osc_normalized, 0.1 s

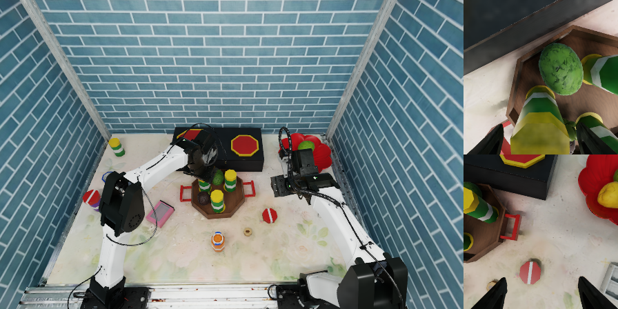R 325 -246 192, 55 15 -82, 25 -97 -1, 71. L 413 45 111, 25 -12 -96, -43 -90 0, 72. Camera -120 -52 890, 64 -2 -77, -1 -100 1

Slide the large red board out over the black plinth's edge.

[0.000, 0.000, 0.000, 0.000, 0.000, 0.000, -0.58, -0.005, -0.001, 0.018, 0.001, 0.004, 0.003, -0.60]
